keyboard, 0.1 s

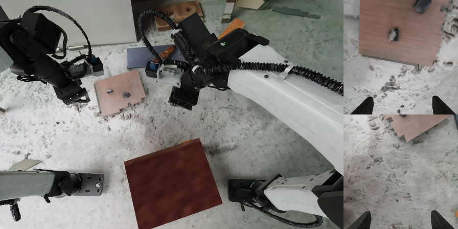R 6 446 192, -39 92 8, 23 1 97, 69. L -302 479 214, 7 100 2, 51 -2 -86, 69. Camera 597, -1 96 27, 100 1 0

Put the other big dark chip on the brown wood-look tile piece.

-
